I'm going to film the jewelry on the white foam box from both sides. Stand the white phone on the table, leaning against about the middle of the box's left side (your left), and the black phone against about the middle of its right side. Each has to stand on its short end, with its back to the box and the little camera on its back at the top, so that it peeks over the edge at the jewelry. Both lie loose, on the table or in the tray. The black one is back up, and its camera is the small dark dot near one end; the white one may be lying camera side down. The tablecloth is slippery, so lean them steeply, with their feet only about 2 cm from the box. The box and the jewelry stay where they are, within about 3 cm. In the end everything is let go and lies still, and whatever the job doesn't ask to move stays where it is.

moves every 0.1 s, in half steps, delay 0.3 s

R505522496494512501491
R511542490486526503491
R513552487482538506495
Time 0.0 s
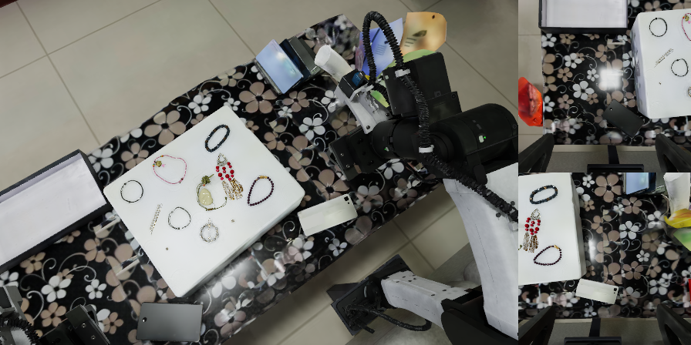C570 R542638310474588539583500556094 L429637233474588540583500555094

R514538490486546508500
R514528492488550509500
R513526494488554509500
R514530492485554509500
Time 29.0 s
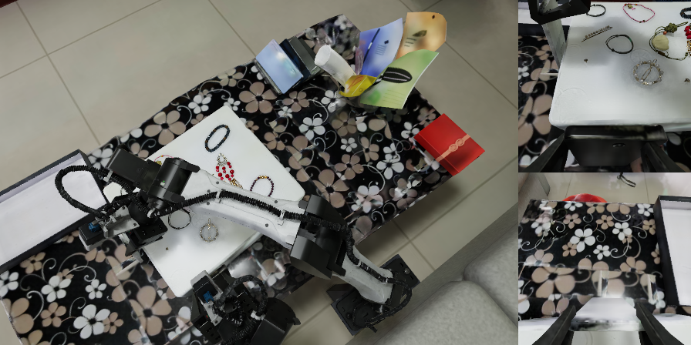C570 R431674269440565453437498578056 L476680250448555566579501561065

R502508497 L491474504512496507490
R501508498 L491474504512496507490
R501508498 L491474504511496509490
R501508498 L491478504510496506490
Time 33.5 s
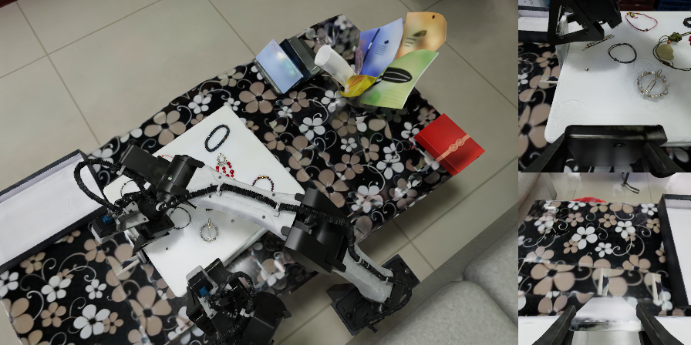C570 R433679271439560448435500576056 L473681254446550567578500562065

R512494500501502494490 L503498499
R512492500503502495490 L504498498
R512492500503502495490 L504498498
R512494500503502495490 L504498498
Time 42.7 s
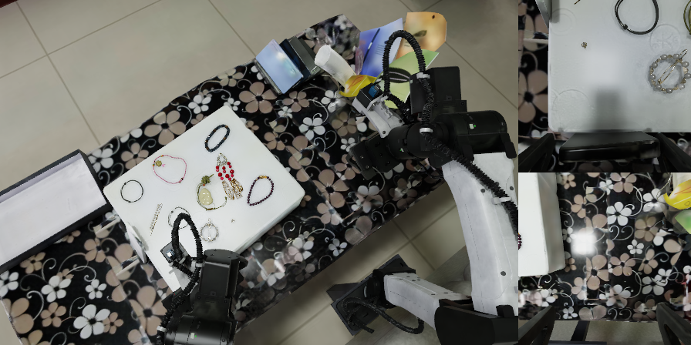C570 R556656316475591533582502557094 L471681254472588538577498563093

R507490507 L499512494493502500500
R507492507 L499510494493502500500
R509496505 L499508494494502501500
R507502504 L500504496
R504502500 L499502497
L499504497
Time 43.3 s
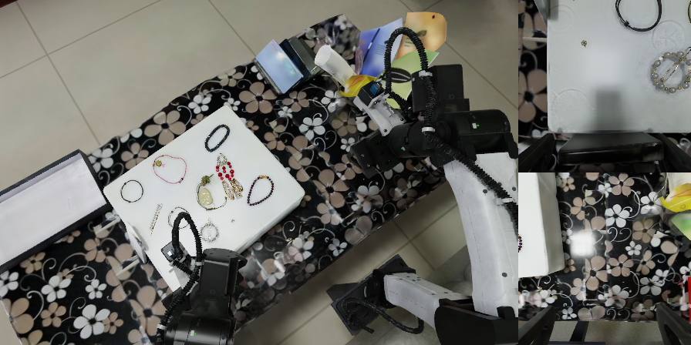C570 R556654316475591534582501557094 L471681254472589536578499563093

hold
L499502497
L500502496
L500504496
L499502497
hold
L499502497
hold
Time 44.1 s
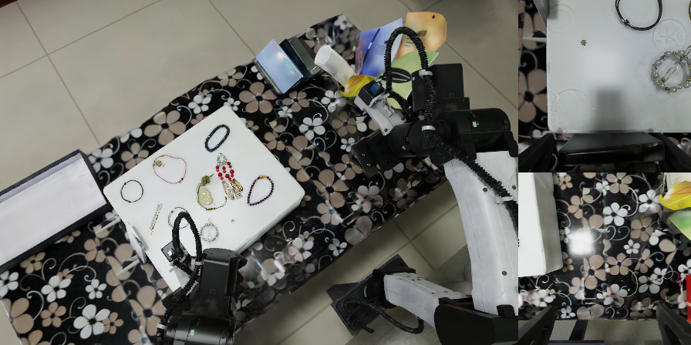C570 R557654316477591534583500556094 L471681254472589536578499563093

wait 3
L501502498497500501460
L501502498499500502460
L500502500500500500460
L502502501500500500460
L502502501500500500460
L501502498500500500460
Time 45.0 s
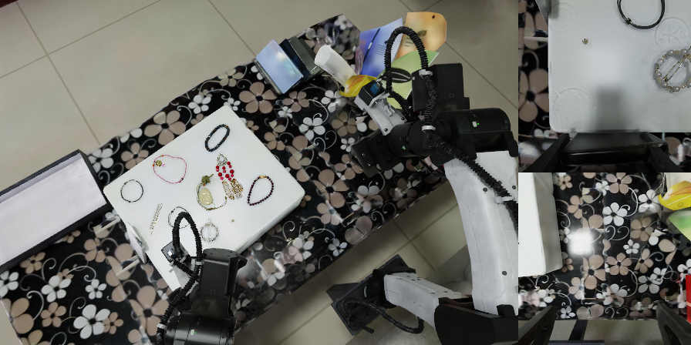C570 R557654316477591534583500556094 L471682253472589535578500563064

L510486499500502500490
L517472499501504498490
L540444508507514497490
L561420519512522496490
L582402534516534493490
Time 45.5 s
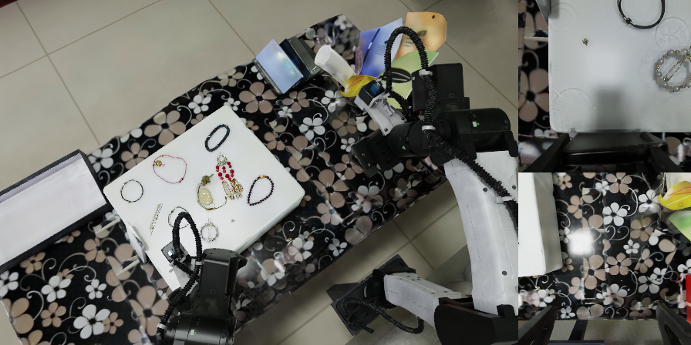C570 R557654316477591534583500556094 L471681253472589535578501562065

L591396542519540493490
L592406550516544493490
L591416554515548495490
L588422566514550497490
